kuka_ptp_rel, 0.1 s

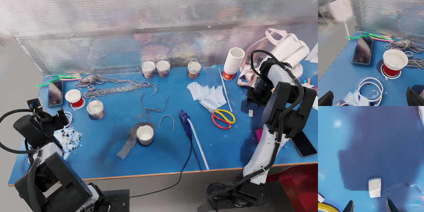R joints -23 124 99 -66 3 0, 377 -430 47, -3 -4 -100, -39 -92 5, 37. L joints 40 78 32 21 23 9, 339 461 153, 90 25 -37, 27 -96 1, 88. Camera -95 36 828, 54 -2 -84, -7 -100 -1

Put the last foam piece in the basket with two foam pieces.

R: PTP_REL {A1 -0.27, A2 0.23, A3 -0.13, A4 0.08, A5 0.04, A6 -0.37}
R: GRIP(36.5)
L: GRIP(87.4)
